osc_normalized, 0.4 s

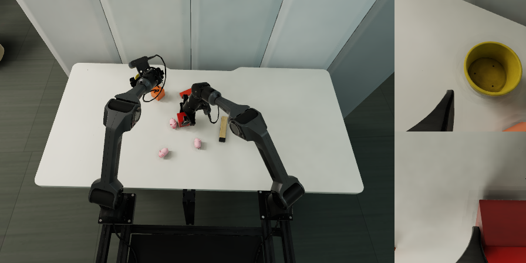R 397 58 41, -9 36 -93, -97 -22 0, 50. L 584 242 101, 59 31 -75, 47 -88 0, 99. Camera -189 25 1021, 47 -3 -88, -2 -100 2

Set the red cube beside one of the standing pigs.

[0.000, 0.005, -0.004, 0.000, 0.000, 0.000, 0.25, 0.000, 0.000, 0.000, 0.000, 0.000, 0.000, -1.00]
